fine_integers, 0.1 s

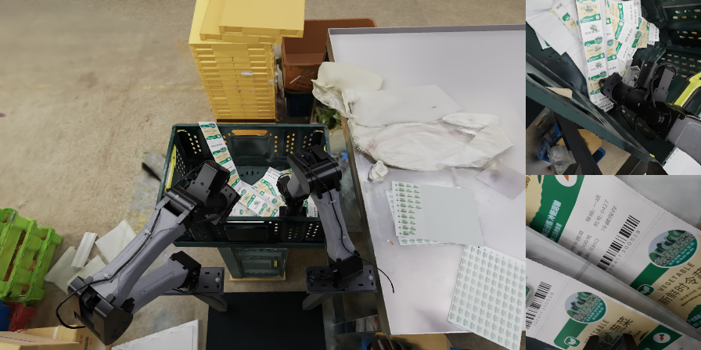R 246 -110 -139, -9 0 -100, -3 -100 0, 16. L 189 90 215, 38 -35 -86, 64 -58 52, 45. Camera -158 1 1008, 48 0 -88, -1 -100 -1
24634,-10988,-13909,-31358,461,1357,1639,18914,8981,21506,24051,10669,2941,4472

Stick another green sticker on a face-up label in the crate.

25495,-10633,-12733,-31242,449,919,2986,18914,8981,21506,24044,10650,2946,4494
